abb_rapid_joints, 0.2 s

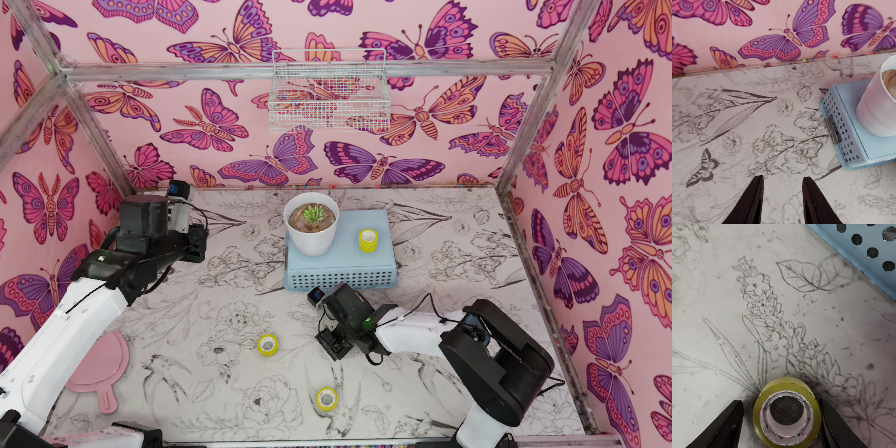R joints 45 96 45 -9 0 0, 260 -44 19, 35 36 -87, 71 -71 -1, 57. L joints -13 73 67 -31 -2 -1, 379 228 258, 78 -14 -60, -18 -98 0, 30. Camera -125 -51 892, 63 -1 -77, -2 -100 0
T_ROB_R: MoveAbsJ [44.6,96.1,44.7,-8.7,-0.1,-0.4], vmax, fine, tool0;
T_ROB_R: g_MoveTo 57.2;
T_ROB_L: MoveAbsJ [-12.6,72.9,67.0,-31.1,-2.1,-1.3], vmax, fine, tool0;
T_ROB_L: g_MoveTo 30.1;

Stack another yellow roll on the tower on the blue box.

T_ROB_R: MoveAbsJ [44.7,96.6,44.2,-6.9,0.5,0.0], vmax, fine, tool0;
T_ROB_R: g_MoveTo 53.4;
T_ROB_L: g_MoveTo 30.5;
